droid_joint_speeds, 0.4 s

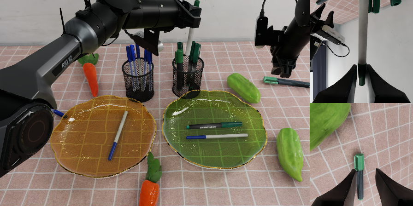R joints 1 144 -138 -2 65 -76, 592 -307 72, 38 -6 -92, 90 -22 38, 30. L joints -21 134 -128 -63 31 -116, 575 -59 245, 61 -74 -28, 76 65 -4, 13. Camera 6 26 517, 71 1 -70, -1 -100 -3

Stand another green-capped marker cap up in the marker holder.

[0.00, -0.01, 0.02, 0.01, -0.01, 0.00, 0.69, -0.01, -0.01, 0.03, 0.00, -0.02, 0.00, 1.00]
